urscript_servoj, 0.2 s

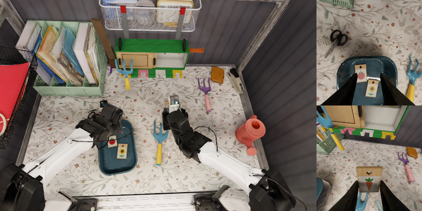R joints 38 82 48 3 26 13, 369 -109 179, 87 12 -48, 16 -99 2, 43. L joints -30 89 59 -36 -12 -37, 323 151 104, 43 -3 -90, 15 -98 11, 52. Camera 12 -1 908, 46 -7 -89, -4 -100 5
servoj([0.6554, 1.4392, 0.8310, 0.0480, 0.4602, 0.2341]) # right
rq_move(138) # right
servoj([-0.5252, 1.5551, 1.0374, -0.6308, -0.2139, -0.6397]) # left
rq_move(113) # left

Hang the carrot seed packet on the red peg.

servoj([0.5984, 1.5464, 0.8595, 0.3935, 0.3905, 0.1026]) # right
rq_move(255) # right
servoj([-0.5021, 1.5288, 1.0247, -0.7120, -0.1444, -0.6660]) # left
rq_move(112) # left
